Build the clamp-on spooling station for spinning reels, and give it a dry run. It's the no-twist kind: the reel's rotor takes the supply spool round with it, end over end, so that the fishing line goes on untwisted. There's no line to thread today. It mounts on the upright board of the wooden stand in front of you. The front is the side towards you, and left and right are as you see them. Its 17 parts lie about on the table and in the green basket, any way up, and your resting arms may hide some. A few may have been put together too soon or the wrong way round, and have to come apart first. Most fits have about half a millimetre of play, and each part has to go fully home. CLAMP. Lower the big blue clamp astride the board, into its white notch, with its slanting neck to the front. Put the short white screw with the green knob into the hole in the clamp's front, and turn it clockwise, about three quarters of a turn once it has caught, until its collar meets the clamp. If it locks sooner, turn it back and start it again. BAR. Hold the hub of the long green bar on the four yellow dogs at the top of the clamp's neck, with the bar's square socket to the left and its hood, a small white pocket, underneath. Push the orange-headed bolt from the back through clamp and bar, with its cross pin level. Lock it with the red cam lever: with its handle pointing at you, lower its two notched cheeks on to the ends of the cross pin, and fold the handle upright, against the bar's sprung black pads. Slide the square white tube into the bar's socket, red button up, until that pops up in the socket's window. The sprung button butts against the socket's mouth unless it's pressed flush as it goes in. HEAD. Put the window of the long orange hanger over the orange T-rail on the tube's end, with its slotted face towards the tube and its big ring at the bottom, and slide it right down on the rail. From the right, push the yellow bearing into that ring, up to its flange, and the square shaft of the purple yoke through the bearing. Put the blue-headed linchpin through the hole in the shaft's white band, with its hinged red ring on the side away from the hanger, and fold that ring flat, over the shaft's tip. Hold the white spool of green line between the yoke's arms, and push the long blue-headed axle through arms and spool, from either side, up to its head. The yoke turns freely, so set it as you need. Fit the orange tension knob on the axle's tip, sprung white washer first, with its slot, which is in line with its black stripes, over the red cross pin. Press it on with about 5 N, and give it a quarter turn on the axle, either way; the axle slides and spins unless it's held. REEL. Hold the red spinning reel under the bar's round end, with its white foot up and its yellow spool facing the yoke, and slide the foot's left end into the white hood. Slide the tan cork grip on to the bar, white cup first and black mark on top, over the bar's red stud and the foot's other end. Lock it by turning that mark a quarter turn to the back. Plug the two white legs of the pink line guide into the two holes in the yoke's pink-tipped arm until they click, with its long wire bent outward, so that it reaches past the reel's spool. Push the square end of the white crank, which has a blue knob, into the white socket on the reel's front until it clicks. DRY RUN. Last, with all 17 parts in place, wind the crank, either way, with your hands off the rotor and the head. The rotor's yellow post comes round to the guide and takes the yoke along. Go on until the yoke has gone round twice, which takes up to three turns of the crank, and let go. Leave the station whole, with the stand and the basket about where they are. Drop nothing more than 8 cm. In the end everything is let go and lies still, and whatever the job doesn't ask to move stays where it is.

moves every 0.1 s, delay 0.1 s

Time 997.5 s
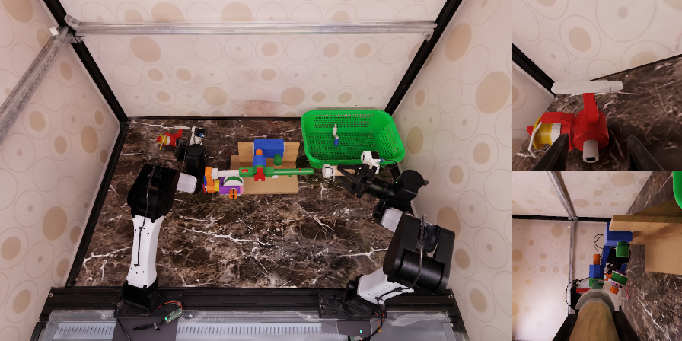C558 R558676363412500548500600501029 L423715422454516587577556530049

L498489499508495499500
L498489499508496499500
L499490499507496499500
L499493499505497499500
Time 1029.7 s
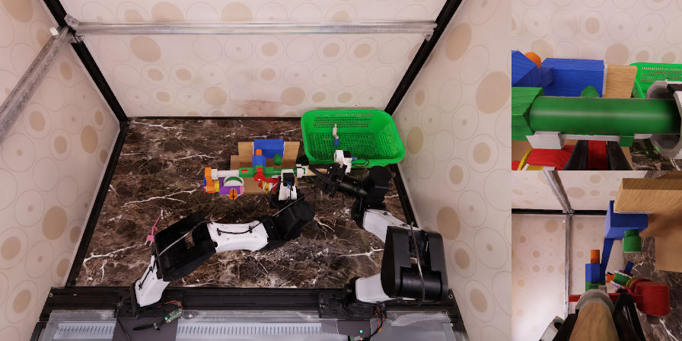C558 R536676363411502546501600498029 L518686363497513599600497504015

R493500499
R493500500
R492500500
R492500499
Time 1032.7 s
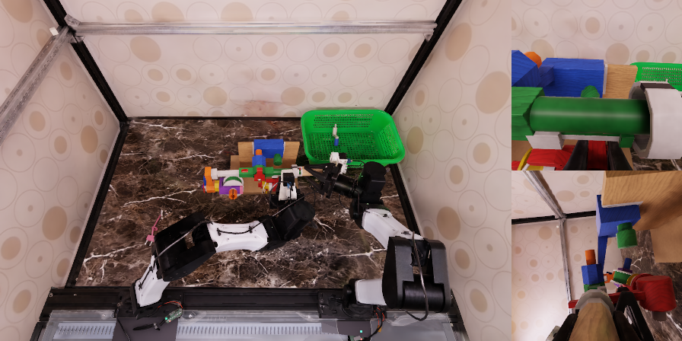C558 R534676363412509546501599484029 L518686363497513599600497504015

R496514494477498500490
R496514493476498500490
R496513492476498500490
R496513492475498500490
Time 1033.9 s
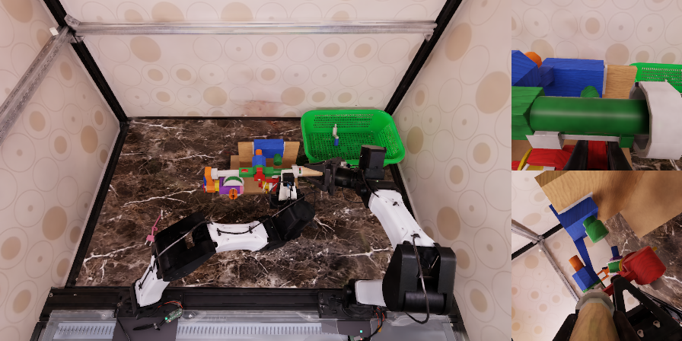C558 R534676363413532538503580440029 L518686363497513599600497504015

R496510488470498501490
R496509487470499501490
R496508487469499501490
R496507487469499501490
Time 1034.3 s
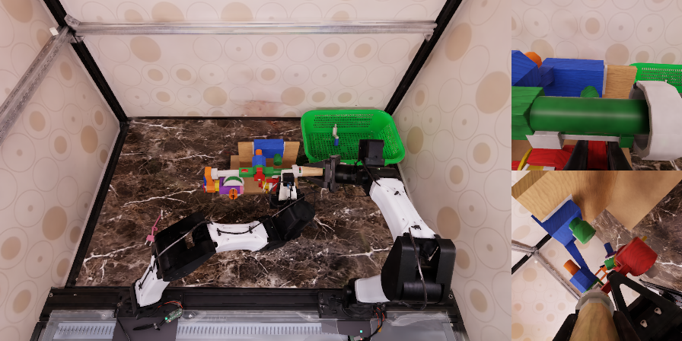C558 R534676363414540531503565424029 L518686363497513599600496504015

R496506487467499502490
R496505486467499502490
R496504486467500502490
R496502486466500501490
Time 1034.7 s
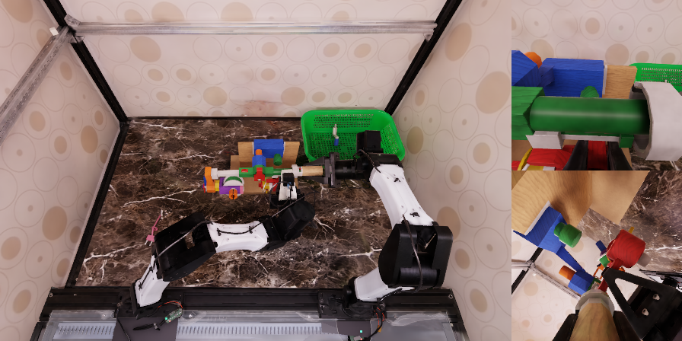C558 R534676362414546522503549413029 L518686363497513599600496504015

R496501486465500501490
R495500486464501501490
R495499486465501501490
R496498487465501501490
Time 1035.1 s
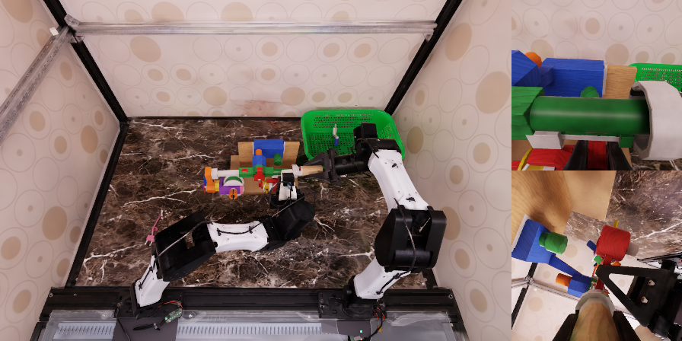C558 R534676362414551511503527404029 L518686363497512599600496504015

R495497487464501501490
R496498492470501501490
R496498496477501501490
R496499499482501501490
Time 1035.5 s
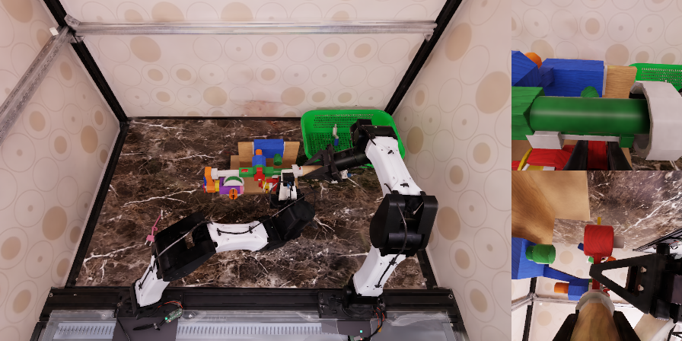C558 R534676362415552499503504400029 L518686363497512599600497504015

R496499502486501501490
R496499502489501501490
R498500503491502501490
R500500500500500500490
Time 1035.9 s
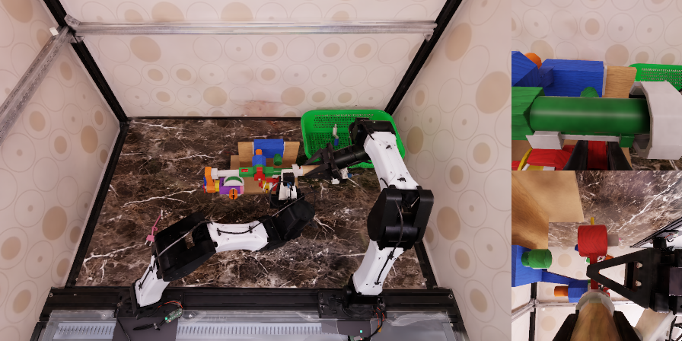C558 R534676362415553495503496400029 L518686363497512599600497503015

hold
hold
hold
hold
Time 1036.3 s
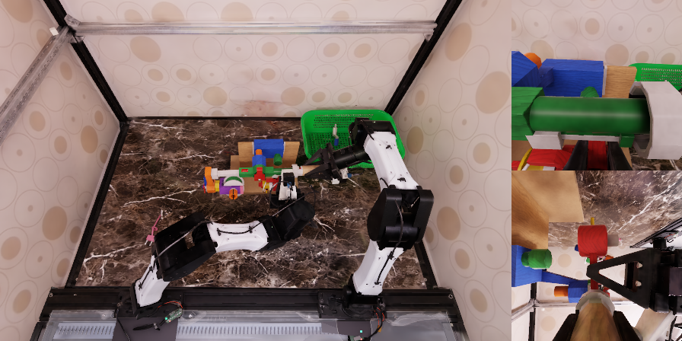C558 R534676362415553495503496400029 L518686363497512599600497503015

R500495499498501502490 L504503496499501500490
R500490498498502504490 L509504492499503501490
R500491498498502504535 L509505491499503501522
R500491498498502504535 L509504491499503501522
R501491497498501504529 L507505491499502501518
R502492495498500504500 L505506491
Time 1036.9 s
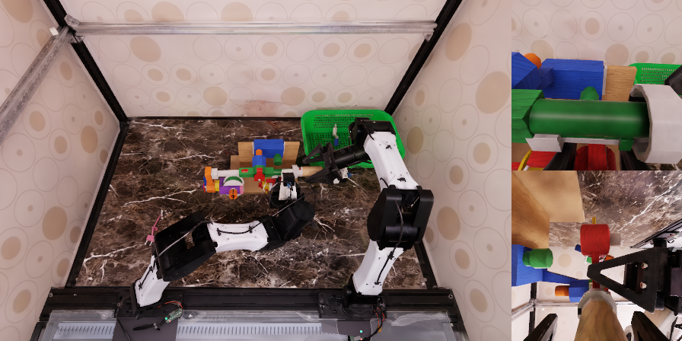C558 R534676362415553496503497400062 L518686363497512599600497503035

R507495495498500504500 L507506483498502502500
R510499495497500504500 L508507476498503503500
R510500495497501503500 L508506476498503503500
R512503497495502503500 L507503476499503502500
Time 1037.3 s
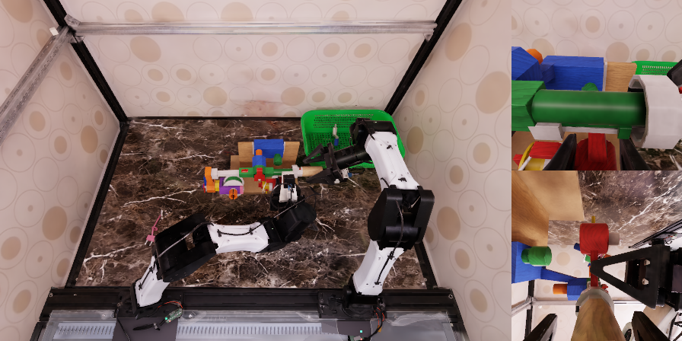C558 R535676362415552496505500400062 L518687361497513599600498503035

R512506497494502503500 L504501478
R511507496493502503500 L503500481
R509509497493501502500 L501496484
R507511497493501501500 L499494488500501499500
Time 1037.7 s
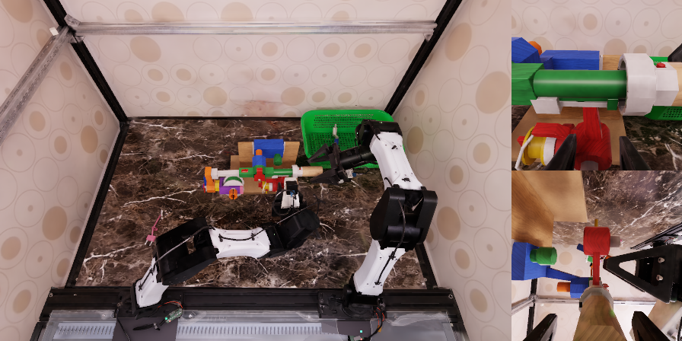C558 R538676362415552498504502400062 L519688357497514599600499503035

R507513498493500500500 L497493491501500499500
R509515499493501500500 L497493492
R510516500493501499500 L497493493501500499500
R509515499493501499500 L499493493
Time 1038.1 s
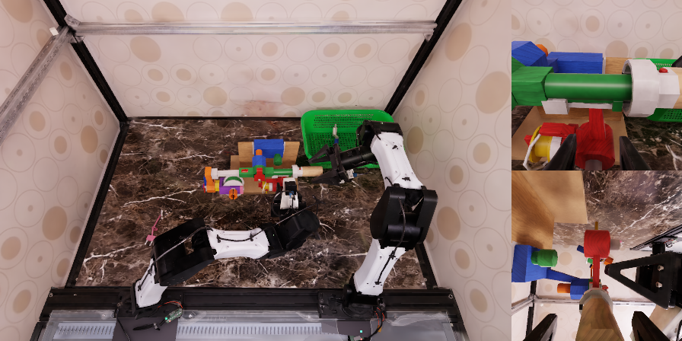C558 R539677362415552498504502400062 L518687357496513599600499504035

R507513499493500499500 L501493492
R505511498493500500500 L502494492
R505510498493501500500 L502496492
R505508498493501500500 L502496492
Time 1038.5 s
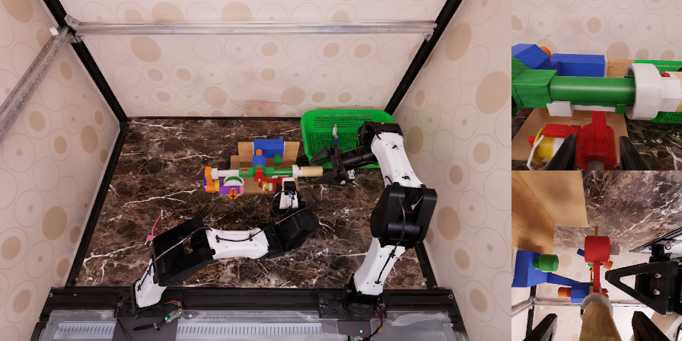C558 R540679363415553497505502400062 L518686357496513599600498505035

R505508498493501500500 L502496492
R504507498493501500500 L502496494
R502504498495501500500 L502497495
R501500498 L502500496
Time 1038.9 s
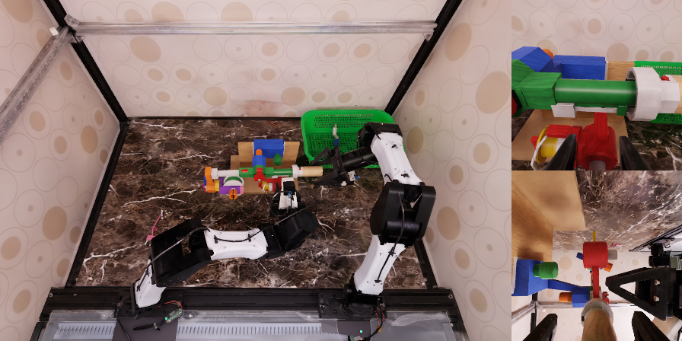C558 R541681363415553495504497400062 L517685356496512599600497504035

R500498499 L501501498
R500498499
hold
hold
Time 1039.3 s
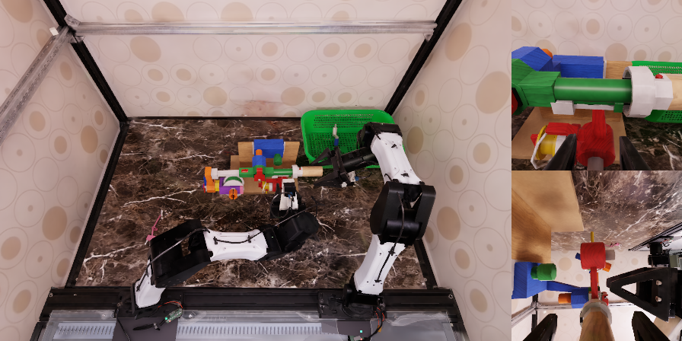C558 R541681362415553494504495400062 L518685355497512599600497503035

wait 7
R508504502504499497500 L498507496496502502500
R517510503508499495500 L496513492493505503500
R524515504511498492500 L494518488490507505500
R526518504514497491500 L494521486488509505500
R531520503515497489500 L488523481485510506500
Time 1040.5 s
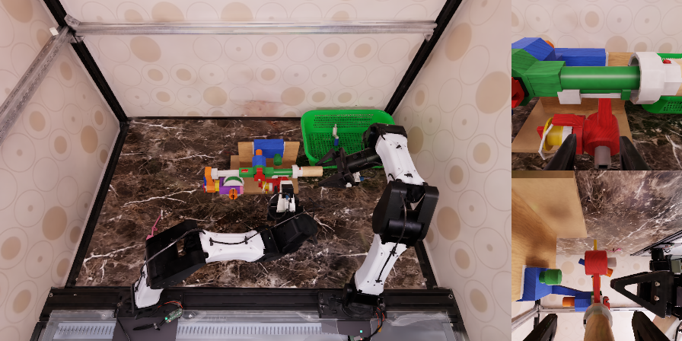C558 R546684363418556497502498400062 L516687353499517598600500501036

R536521503516497487500 L480526477482510506500
R531516504514498488500 L481523479484508505500
R525513506514496488500 L478522477484507505500
R520509508514495487500 L475525475483506505500
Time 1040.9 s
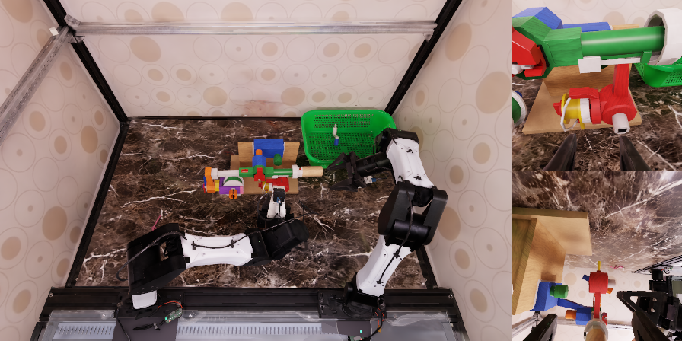C558 R557689363424564504501507400062 L510692347506530595600504492036

R519508509514494486500 L469529471482506507500
R515504511514494488500 L466527472481505506517
R511500512514495489500 L463526474481504506517
R508496514514495490500 L461526474481504507509
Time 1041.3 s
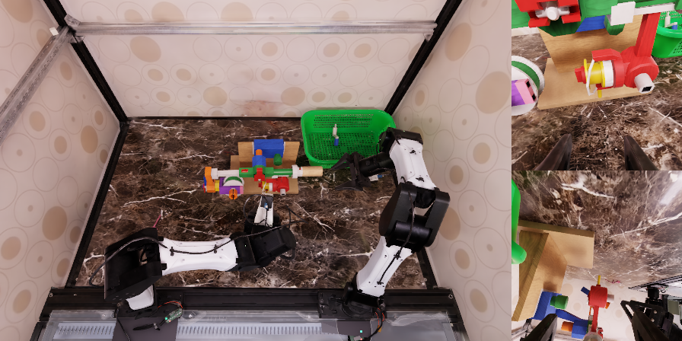C558 R561692365431572507506515401062 L499697339510547588599506486052

R505494513512495492500 L471522481485503506500
R504492514512495493500 L469520483484502506500
R504491515513495492500 L465520484483501506500
R503492516513494492500 L456520482481500507500
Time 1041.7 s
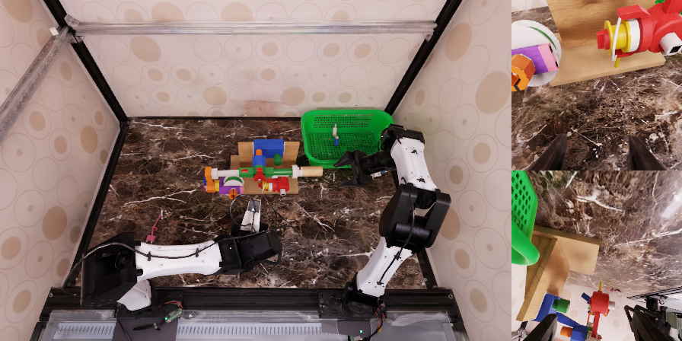C558 R563691367435575510509520402062 L492701333511557581598507482052

R502490520516492489500 L452518481480499506500
R500488523518491487500 L453518478478500506500
R500488523519490487500 L455519477479500506500
R500488525520490486500 L455518476478503507500
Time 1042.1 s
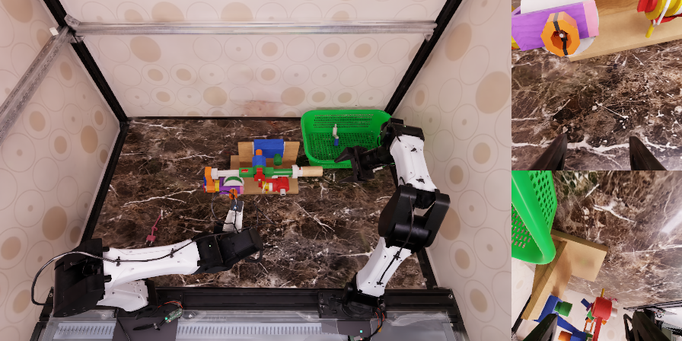C558 R564690371441579514515528405062 L479703329509570571598506481052

R502488527521490485500 L455517474477505508500
R502488526521490486500 L460515476479506508500
R502489530521490485475 L459513479478506508500
R503491534522489484475 L455514482477506509500
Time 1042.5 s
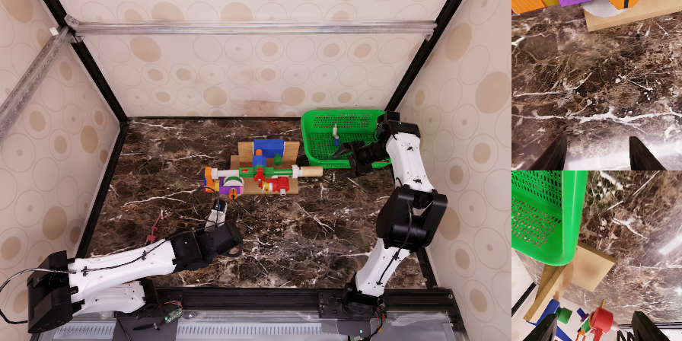C558 R564689376448583520525537410057 L467704324510581558598504479052

R502491532520490486487 L461513485480506509500
R502491537521490484500 L462511487479507508500
R503492541522489483500 L461508489477508507500
R504493548525488481500 L454507492475506506500
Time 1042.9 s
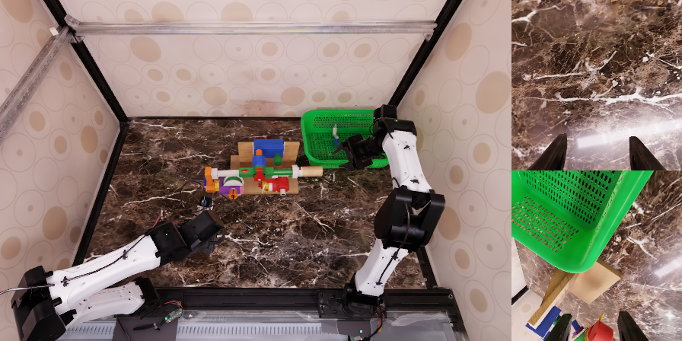C558 R565688382457586527537544418038 L454705323506590544597504478052

R504496553525488480500 L456503492475508504500
R504500543519491484500 L474501490481510502500
R504502545519491484500 L476503490481510500500
R504500547520491483500 L473505491479509500500
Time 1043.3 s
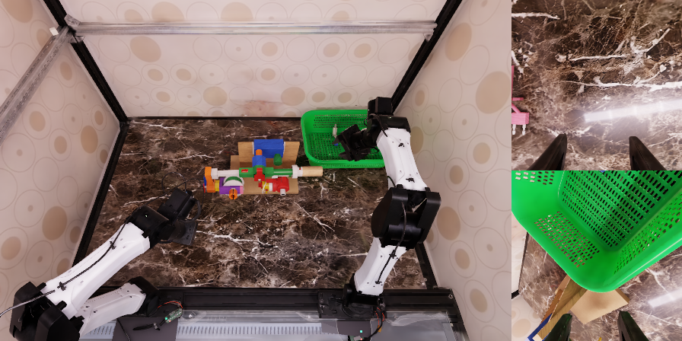C558 R565686392466586538550551430038 L440706324502596527598504478052

R503498544518491485500 L474505495482506500500
R501497545519491485500 L473505496483505500500
R502497545519491485500 L471506496483504499500
R501497545519491485500 L467506499482501499500
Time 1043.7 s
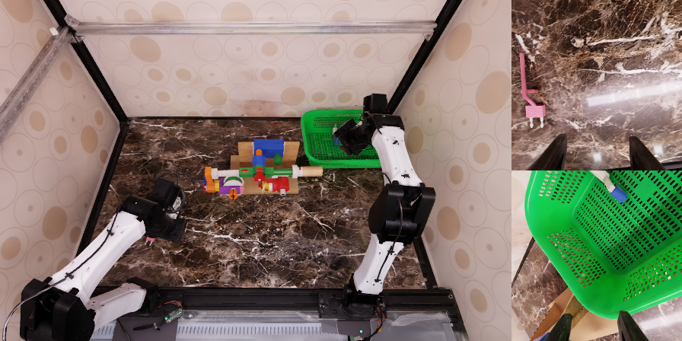C558 R566687400473584546561552440038 L429708324501599512597502478052

R501498546520491484500 L465507501482501501500
R501497546520490483500 L466508503481501502500
R501497544520491484500 L468509504482501502500
R503504543519490482500 L466512503480500502500
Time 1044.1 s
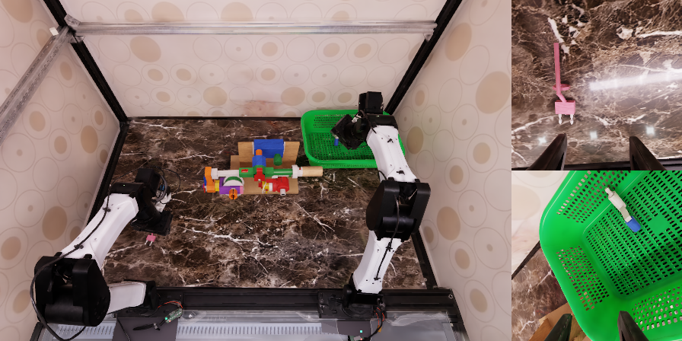C558 R567688408479581555571551451038 L417711327498600497598501483052

R504510543520489481500 L465515501478500502500
R502510536516490484500 L473512498481500501500
R505515535516490482500 L485507494487502500500
R508515536518489480500 L496500491492503499500
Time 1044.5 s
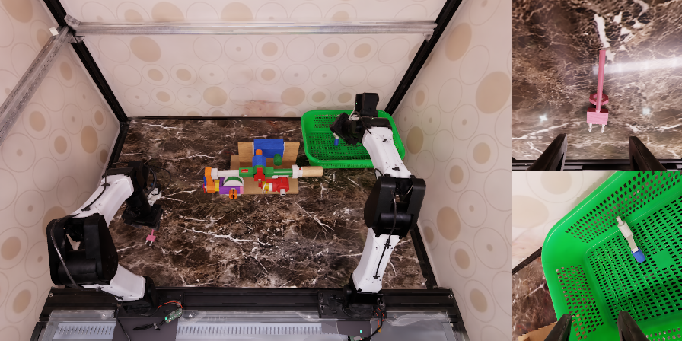C558 R569690416485576563581546463038 L407716330495598481599502486052

R513517536519488478500 L500497491493502498500
R517518536520488476500 L500498492494501498500
R519516535520488475500 L500498493494501498500
R518513533521489474500 L500498493494500498500
